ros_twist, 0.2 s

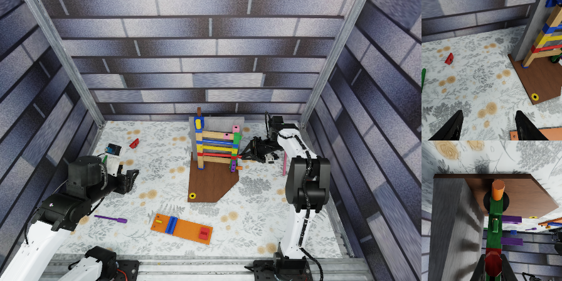R 412 -196 129, 12 70 -71, -99 8 -9, 18. L 258 226 262, 79 -25 -57, -30 -95 0, 60. Camera -122 -53 875, 64 0 -77, 0 -100 0

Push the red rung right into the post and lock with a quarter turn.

right_twist: {linear: {x: 0.000, y: 0.015, z: -0.003}, angular: {x: 0.00, y: 0.02, z: 0.00}}
right_gripper: {position: 0.000}
left_twist: {linear: {x: 0.000, y: 0.000, z: 0.000}, angular: {x: 0.00, y: 0.00, z: 0.00}}
left_gripper: {position: 0.061}
